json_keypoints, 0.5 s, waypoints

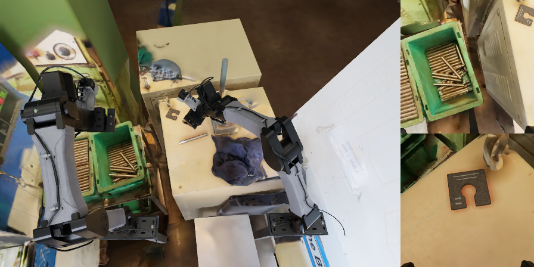R 444 87 74, 33 58 -75, 86 -51 -2, 82. L 276 353 303, 45 -1 -89, -1 -100 1, 92. Camera -89 45 908, 46 0 -89, -2 -100 -1
{"right": {"points": [404.6, 17.5, 164.0, 399.6, 112.5, 74.9, 487.5, 60.7, 73.2]}, "left": {"points": [222.2, 354.3, 409.9, 275.9, 296.6, 303.5, 276.7, 408.5, 302.1]}}

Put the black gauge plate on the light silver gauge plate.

{"right": {"points": [424.6, 38.5, 145.0, 413.5, 136.8, 60.0, 505.6, 93.4, 58.8]}}
